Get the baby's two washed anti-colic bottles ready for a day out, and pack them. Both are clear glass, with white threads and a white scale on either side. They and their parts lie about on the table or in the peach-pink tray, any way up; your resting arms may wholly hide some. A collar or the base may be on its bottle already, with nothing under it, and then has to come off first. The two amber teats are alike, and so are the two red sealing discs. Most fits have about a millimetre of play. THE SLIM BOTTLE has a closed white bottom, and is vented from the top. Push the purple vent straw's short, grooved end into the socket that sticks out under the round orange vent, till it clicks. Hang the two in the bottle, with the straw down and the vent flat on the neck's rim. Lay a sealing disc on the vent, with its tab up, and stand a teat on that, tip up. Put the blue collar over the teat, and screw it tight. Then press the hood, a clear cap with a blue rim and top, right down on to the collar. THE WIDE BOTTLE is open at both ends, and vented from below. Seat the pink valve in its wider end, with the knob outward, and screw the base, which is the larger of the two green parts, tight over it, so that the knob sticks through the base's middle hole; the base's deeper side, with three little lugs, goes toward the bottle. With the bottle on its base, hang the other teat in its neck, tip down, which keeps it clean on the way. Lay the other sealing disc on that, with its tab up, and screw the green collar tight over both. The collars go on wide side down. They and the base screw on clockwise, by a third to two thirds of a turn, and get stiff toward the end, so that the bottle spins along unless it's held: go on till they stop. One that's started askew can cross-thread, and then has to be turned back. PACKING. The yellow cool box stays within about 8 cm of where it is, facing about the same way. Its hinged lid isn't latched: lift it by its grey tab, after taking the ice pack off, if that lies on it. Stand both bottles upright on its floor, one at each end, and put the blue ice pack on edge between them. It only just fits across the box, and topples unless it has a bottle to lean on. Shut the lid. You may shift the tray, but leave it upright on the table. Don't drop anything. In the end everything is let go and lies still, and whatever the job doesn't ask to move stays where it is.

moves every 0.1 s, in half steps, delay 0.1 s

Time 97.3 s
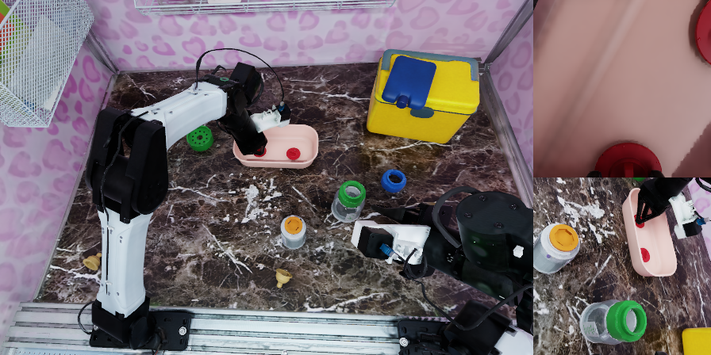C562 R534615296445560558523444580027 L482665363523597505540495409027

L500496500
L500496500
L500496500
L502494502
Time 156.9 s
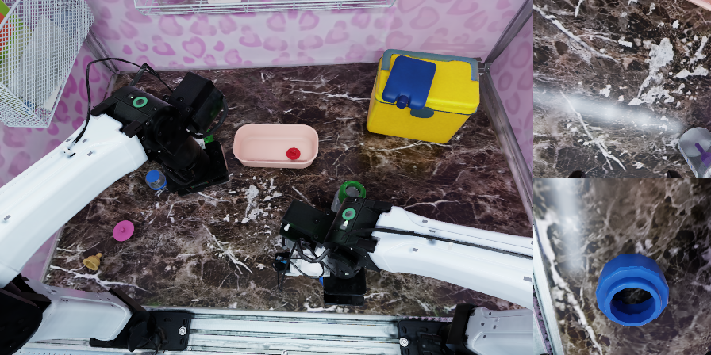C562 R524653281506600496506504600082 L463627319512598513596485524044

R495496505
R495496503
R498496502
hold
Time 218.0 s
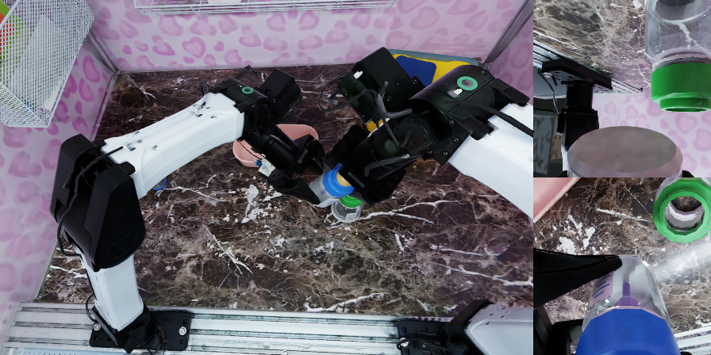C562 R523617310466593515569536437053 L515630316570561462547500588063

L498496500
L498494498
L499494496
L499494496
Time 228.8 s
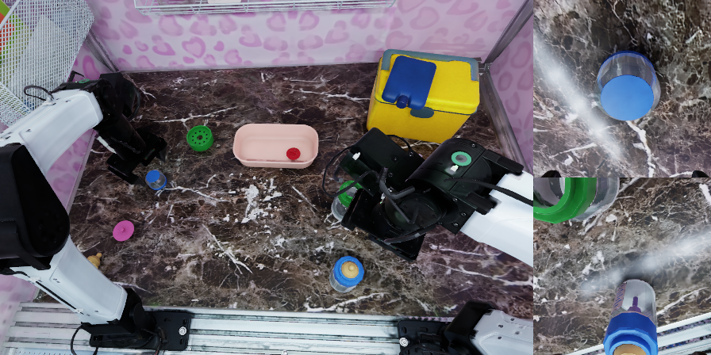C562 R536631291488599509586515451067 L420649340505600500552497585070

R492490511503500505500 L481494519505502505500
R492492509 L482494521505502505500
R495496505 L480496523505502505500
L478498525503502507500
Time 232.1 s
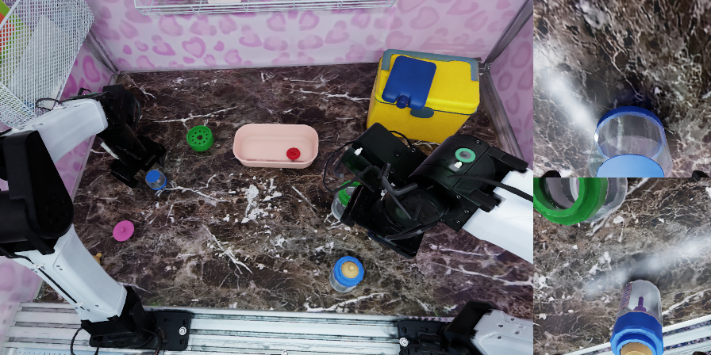C562 R535630293486599510586517451067 L415659342503600500553498585070

L502528500
L502526498
L502524498
L502522498
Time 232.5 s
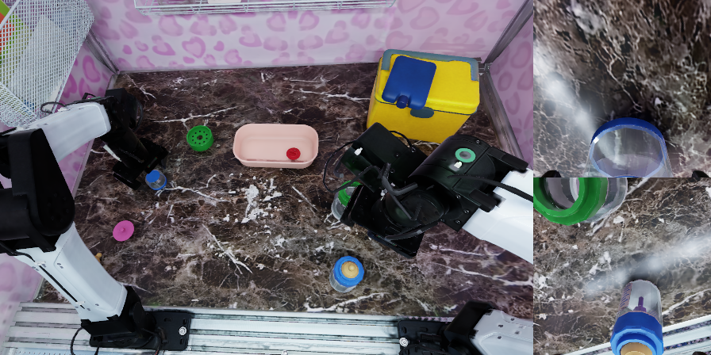C562 R535630293486599510586517451067 L415662342503600501553498585070

L503518496
L503514496
L503512496
L503510496
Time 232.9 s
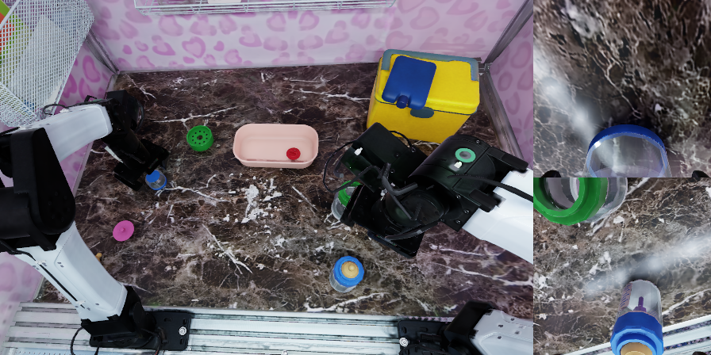C562 R535630293486599510586517451067 L415663343503600501553497585070

L503510494
L501508496
L500506498
hold
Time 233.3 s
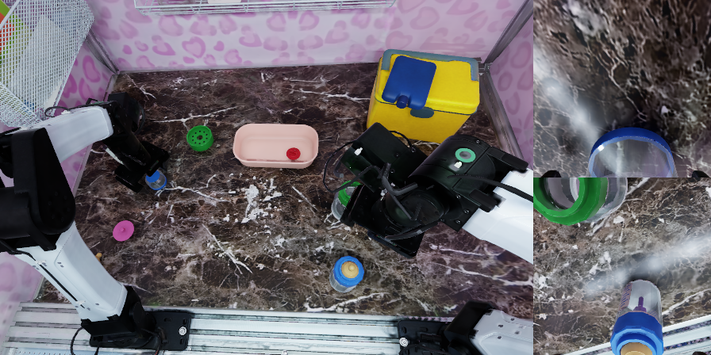C562 R535630293486599510586517451067 L415665342503600501553498585070

hold
L500500498500500500460
L500500498500500500460
L500500498500500500460
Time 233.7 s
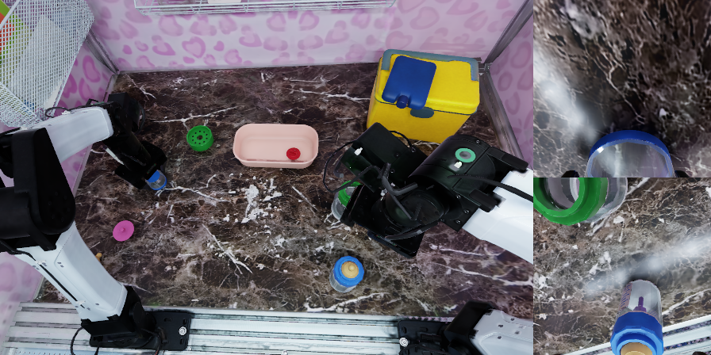C562 R535630293486599510586517451067 L415665342503600502553497585049

L500500498500500500460
L500500498500500500460
L500500498500500500460
hold
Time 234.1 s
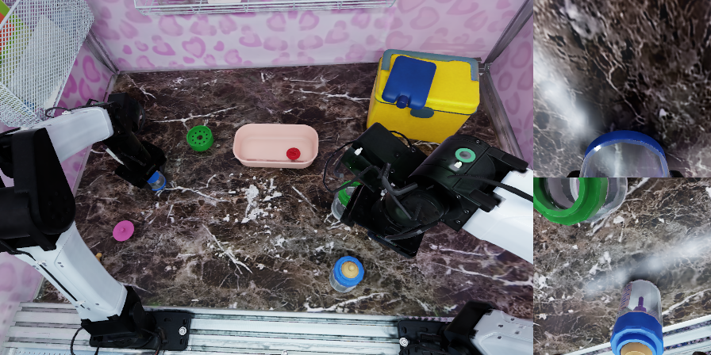C562 R535630293486599510586517451067 L415665342503600502553497585046

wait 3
R519492523502508500500 L507482497500502500490
R537482545502516498500 L513466496498504500490
R542478551502518498500 L515456494498506500490
R545476550500516498500 L530444491500512498490
R549478546497516495500 L541432495504516499490
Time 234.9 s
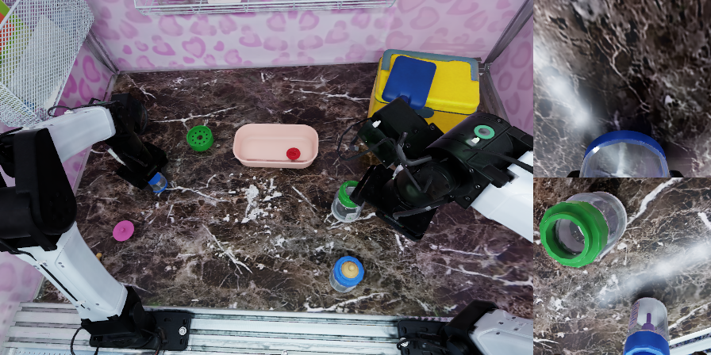C562 R540627301486598514579520442067 L417664341503600498555500584046

R553478547497516495500 L547424497506520499490
R553478547495516495500 L558426491506526499490
R553478545494516497500 L565432484506530499490
R550478544494516497500 L566440478504530499490
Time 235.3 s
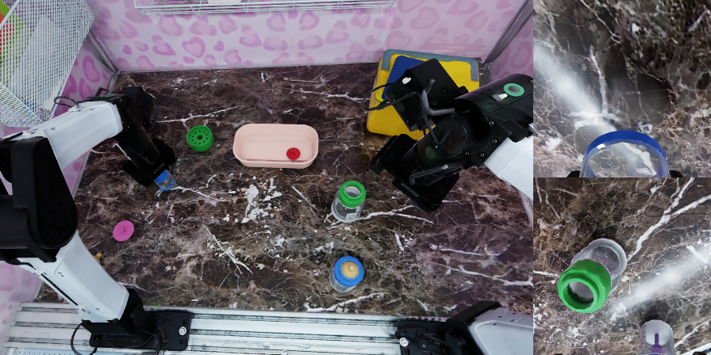C562 R548622311489598517571519432067 L425658339502600499564499577046

R543482537496514497500 L570442471504532499490
R536486530494512497500 L567446464502534498490
R533488522494510497500 L561448461502532498490
R526492516494508499500 L560450453502532498490
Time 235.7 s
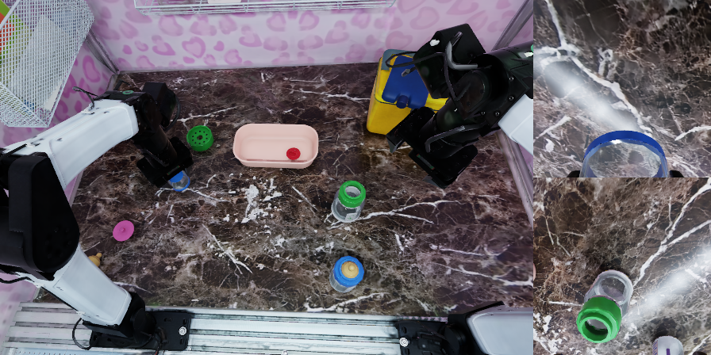C562 R555619320491598518563519425067 L437652335503600500577498564046

R521494509494504499500 L559452449500534498490
R514498502494502499500 L553456450500532498490
R507500497 L553454448500534498490
R501502492 L550454441500534498490
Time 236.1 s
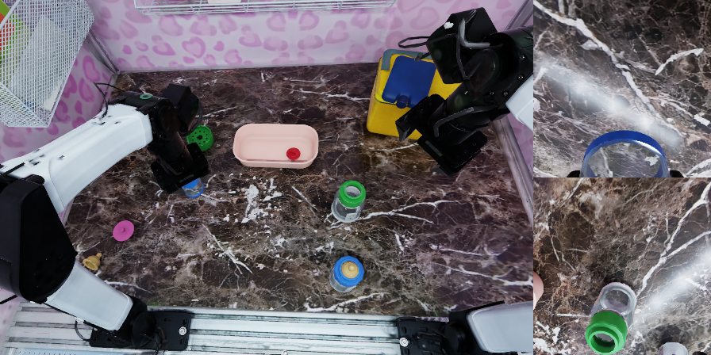C562 R558617323493598518559519422067 L447647328503600499587498549046

R499502492 L543456444500530498490
R499504492 L542456440500534498490
R499504494 L541456434500536498490
R499504494 L534462441500532500490
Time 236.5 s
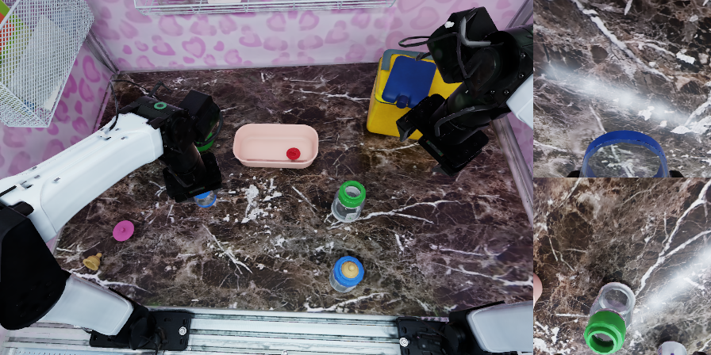C562 R559617323493598517560518422067 L456642320503600499595498532046

R499504496 L531460434500534500490
L529460432500536500490
L520464440500530500490
L519462434500532498490
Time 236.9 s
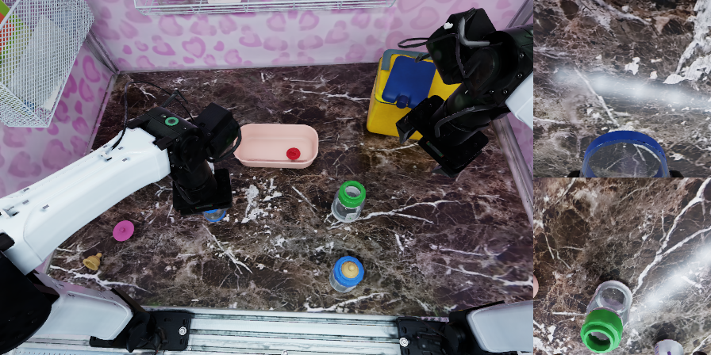C562 R559617322493598516560517422067 L463638310503600498599498513046

L516462428500536498490
L510466439500530498490
L509464433500534498490
L506464428500536500490
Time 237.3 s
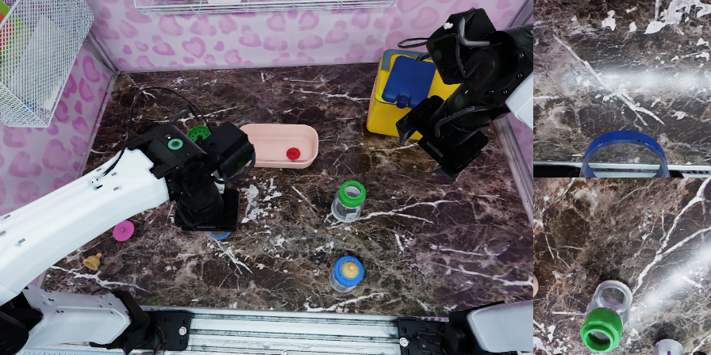C562 R558617322493598516560517422067 L467635300503600498600497494046

L501470441500530500490
L498468435500534500490
L493468428500538500490
L487468417500544500490
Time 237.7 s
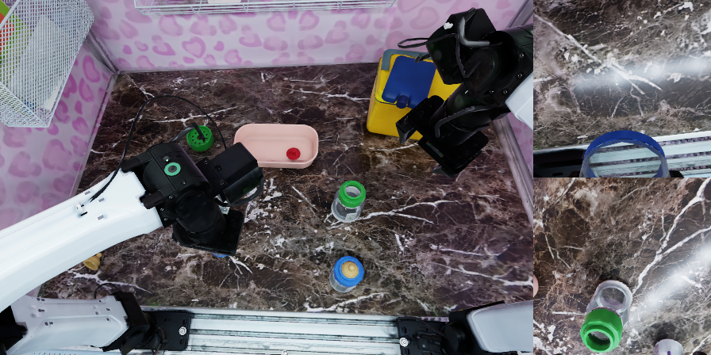C562 R558617322493598516560517422067 L469631290502600498597497477046

L484464410500548498490
L475466417498548498490
L470468422498548500490
L482468436498542502490
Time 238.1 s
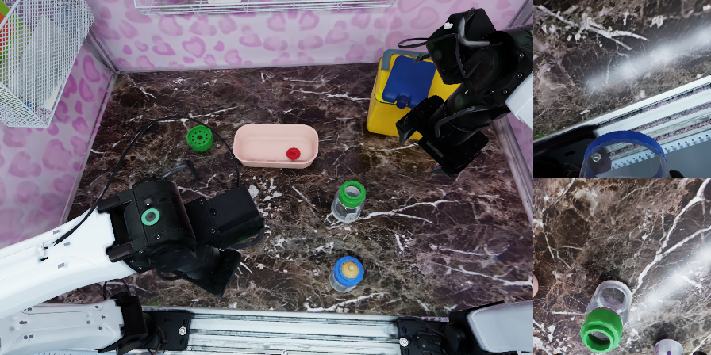C562 R558617322493598516560517422067 L468627277503600498588497452046

L496466449498538502490
L531460473500526500490
L560452493500518498490
L556462503501510496490
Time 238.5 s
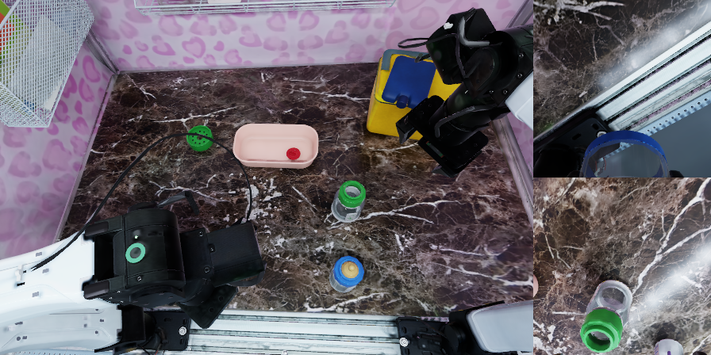C562 R558617322493598516560517422067 L469624269500600497577498436046

L559470510500506498490
L563472514
L582468519
L559474514
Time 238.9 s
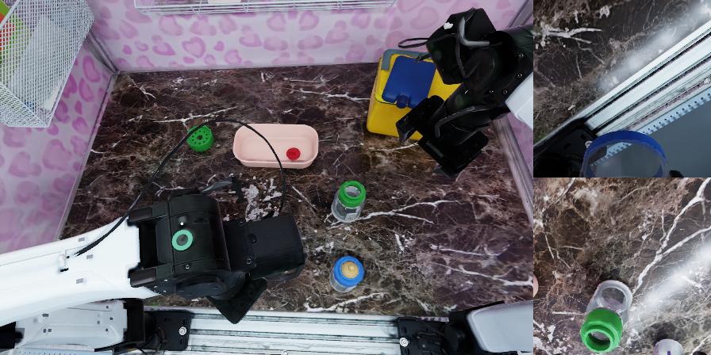C562 R558617322493598516560517422067 L480621271500600497575498434046

L557480513
L562482516
L584482522
L560486516
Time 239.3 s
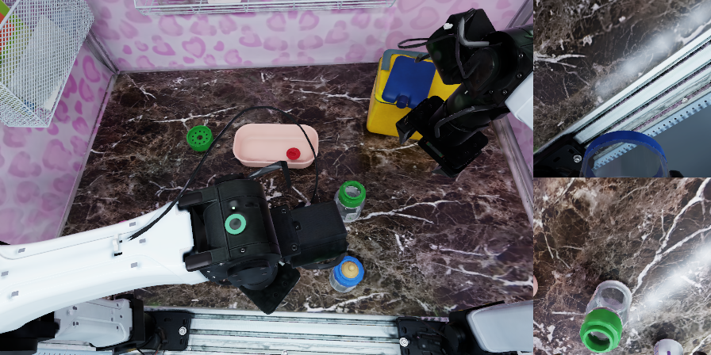C562 R558617322493598516560517422067 L491620273500600497574498433046

L556492515
L560494516
L582496521
L560498516
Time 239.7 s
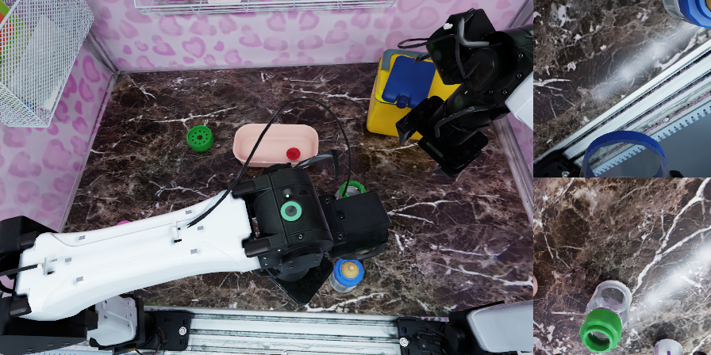C562 R558617322493598516560517422067 L502621276500600497574498433046

L554504515
L558506517
L571508522
L556510517
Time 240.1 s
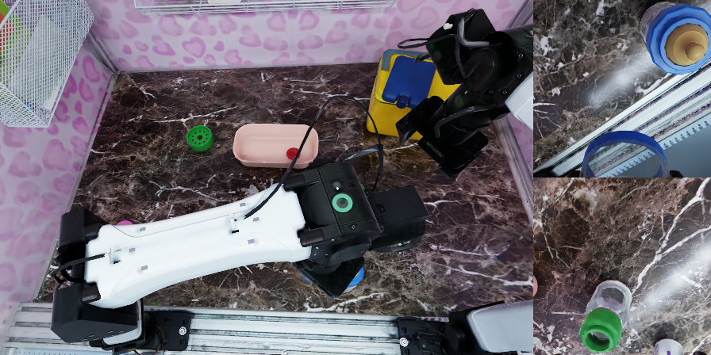C562 R558617322493598516560517422067 L513624278500600497574498433046

L540510515
L532504513
L534502516
L530504515
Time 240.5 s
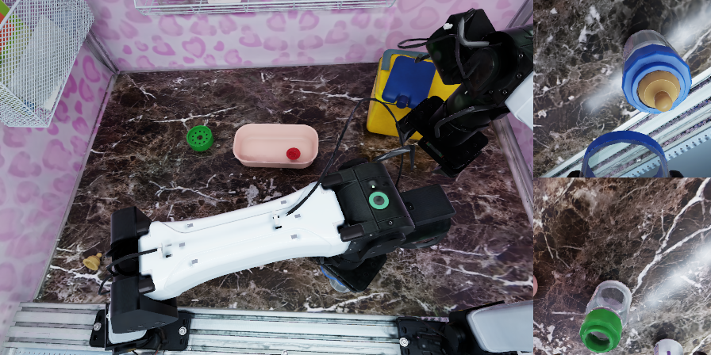C562 R558617322493598516560517422067 L520628280500600497574498432046

L524502512
L516498511
L515496510
L513498510
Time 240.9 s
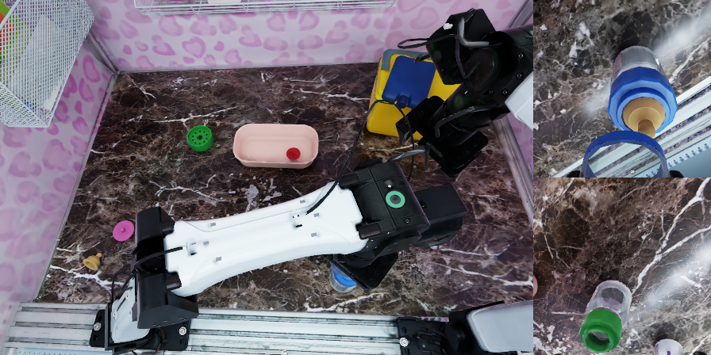C562 R558617322493598516560517422067 L524630281500600497574498432046

L515500510
L514502512
L511498510
L505494509
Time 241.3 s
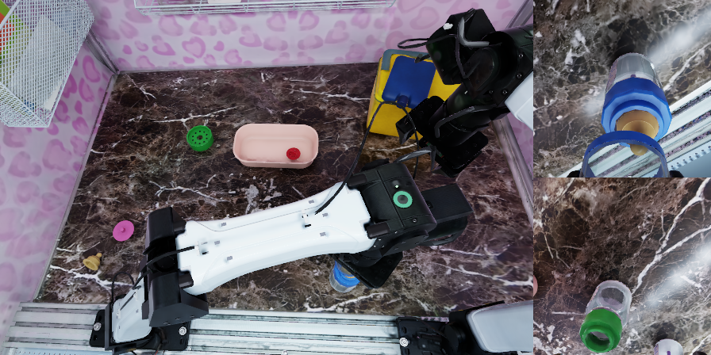C562 R558617322493598516560517422067 L527631282500600497573498432046

L501490508
L501490506
L501490508
L501490506
L501492506
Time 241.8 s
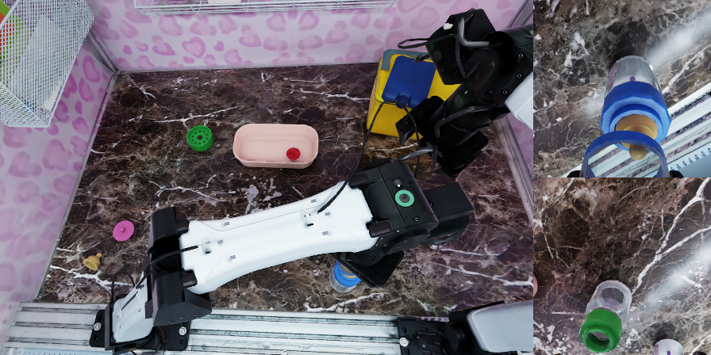C562 R558617322493598516560517422067 L527631282501600497574498432046

L499496504
hold
hold
hold
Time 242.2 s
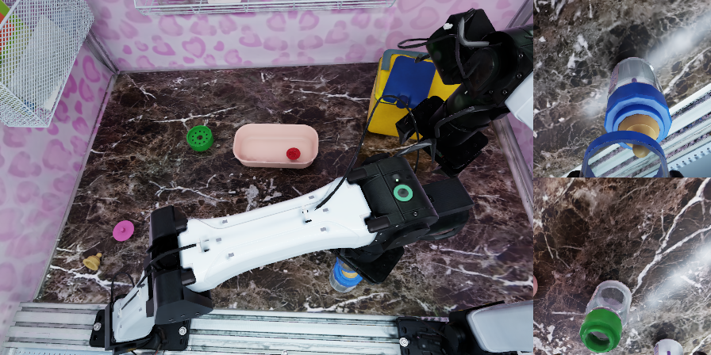C562 R558617322493598516560517422067 L527630283501600497574498432046

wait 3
L503508494
L506516491
L506518491
L506520489
L508518489
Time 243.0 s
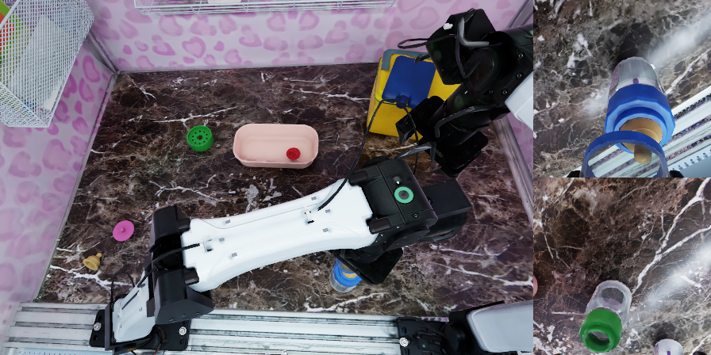C562 R558617322493599516560517422067 L527632283500600497574498432046

L508518487
L508514487
L508510485
L508508485501498494490
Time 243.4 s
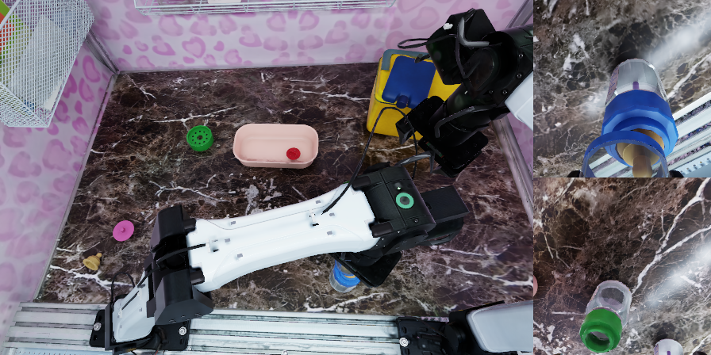C562 R558617322493599516560517422067 L527635283498600497573499432046

L508502487501498494490
L506498491501498494490
L506492491501498494490
L503490492501496494490
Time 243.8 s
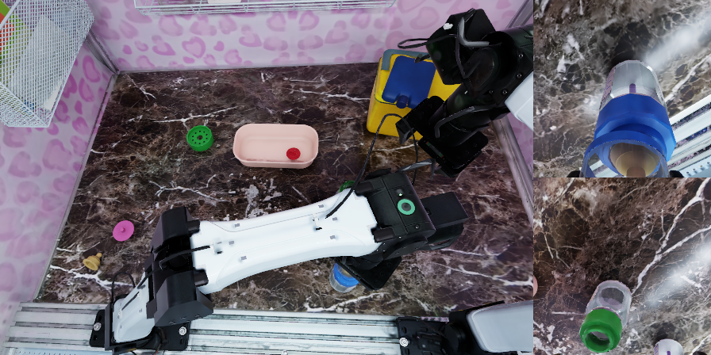C562 R558617322493599516560517422067 L527637282499600497573499432046

L503492492501496494490
L503492492
L503488492
L503482494501500494490
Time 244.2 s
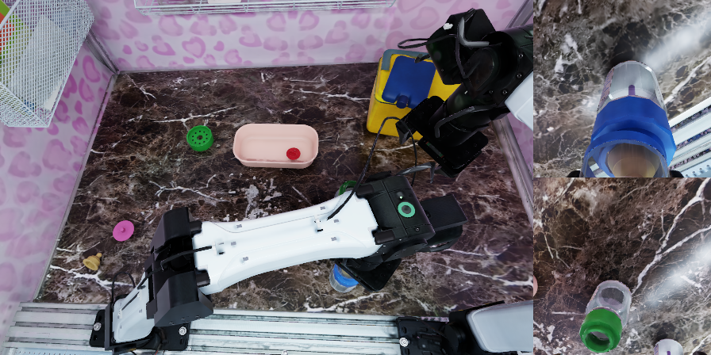C562 R558617322493599516560517422067 L528638281498600497574499433046

L500482498
L500488500
L500496500
hold
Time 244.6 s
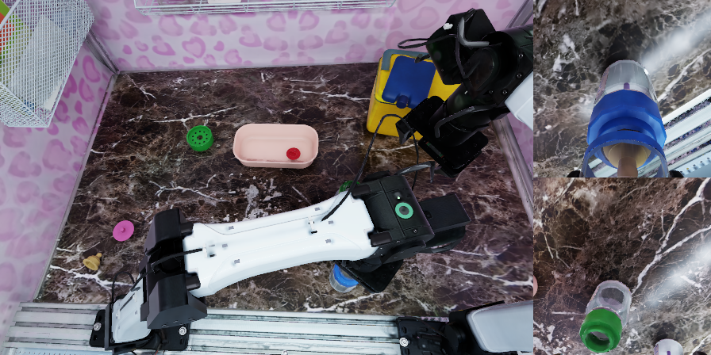C562 R558617322493599516560517422067 L528636281501600497574497433046

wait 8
L500506498
L498510498
L498510498
L500508498
L502504498
L502502498
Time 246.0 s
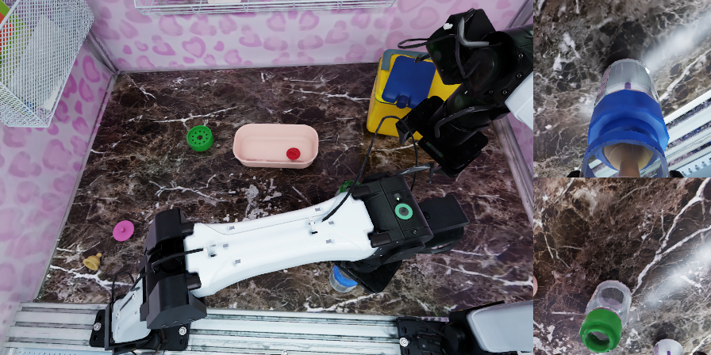C562 R558617322493599516560517422067 L528636281501600497574498433046

L502502498
hold
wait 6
L498508500
L498514498
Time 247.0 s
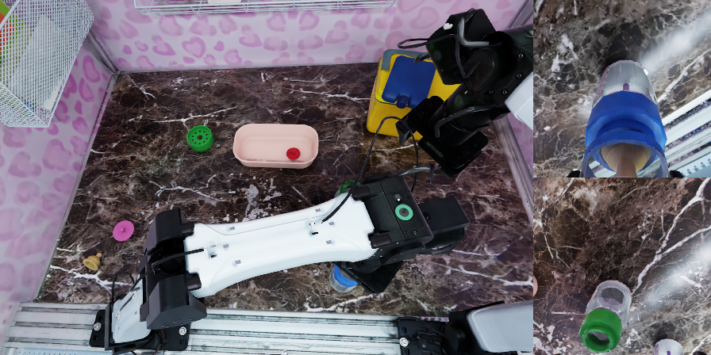C562 R558617322493599516560517422067 L528637281501600497574497433046

L500514498
L504510501
L502510500
L500500500
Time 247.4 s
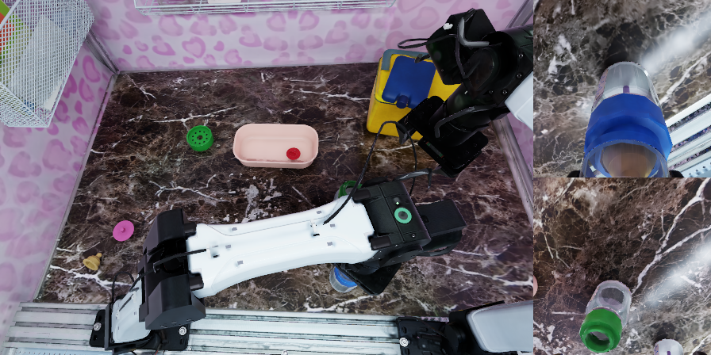C562 R558617322493599516560517422067 L528638280501600497574497433046

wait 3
L500504500
L500506500
L500510500
L500514500
L500518500
L498522500
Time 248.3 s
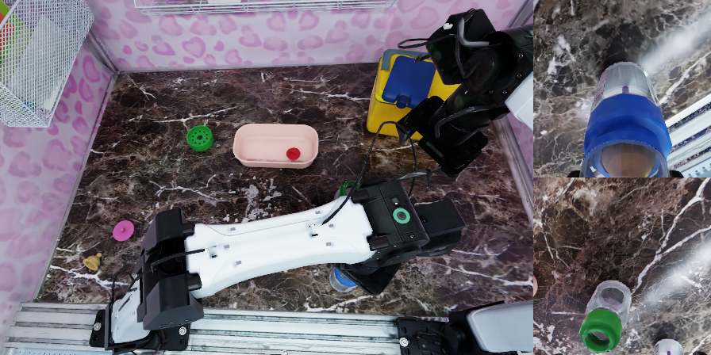C562 R558617322493599516560517422067 L528638280502600497574497433046

L498526500
L496530499
L496534499
L496538499
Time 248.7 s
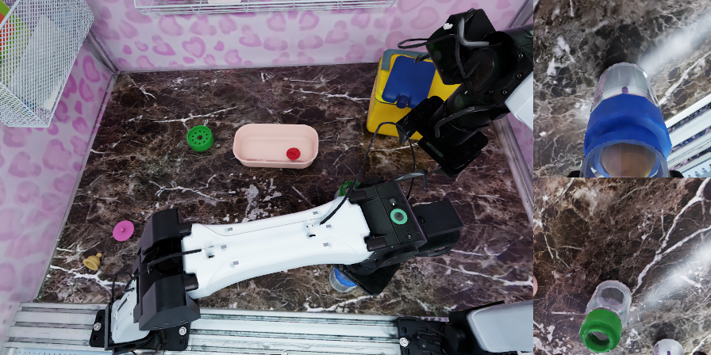C562 R558617322493599516560517422067 L528638280503600498574496433046

L496540499
L496544499499500506490
L496548499499500508490
L496552499499500508490
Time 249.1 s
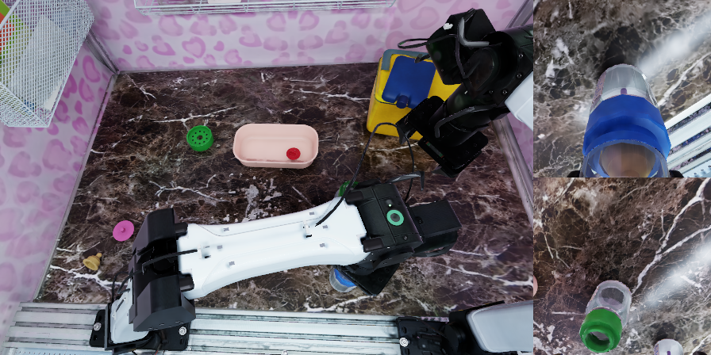C562 R558617322493599516560517422067 L528639280505600498574495433046

L494556499498500510490
L492556499498500510490
L498552500499500508490
L498556500499500508490
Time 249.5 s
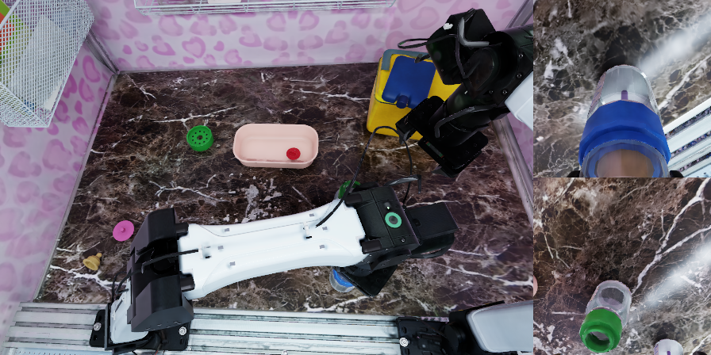C562 R558617322493599516560517422067 L527640280504600498574495433046

L498558500499500508490
L498562500498500510490
L498566500498500510490
L498570500496500510490
